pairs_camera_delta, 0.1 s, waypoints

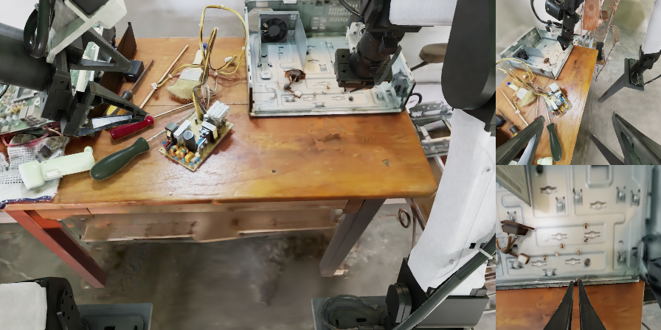R 212 -162 727, -2 26 97, 100 1 2, 5. L -148 -95 428, 76 13 64, 34 76 -55, 91. Camera 548, 2 -58 -81

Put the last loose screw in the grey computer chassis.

R: position x=-10 y=-8 z=+27 rotation rx=+3.4 ry=+0.9 rz=+1.8 grip=-4 | L: position x=+1 y=+0 z=-1 rotation rx=-0.3 ry=-0.2 rz=+0.8 grip=+1
